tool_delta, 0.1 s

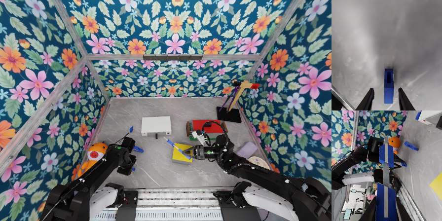R 98 611 225, -98 16 7, 17 94 31, 26. L -210 773 190, 0 100 0, 27 0 96, 37. Camera 804, 0 77 63, 100 0 0

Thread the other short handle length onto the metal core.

R497505500499499501474 L499503510499500499500
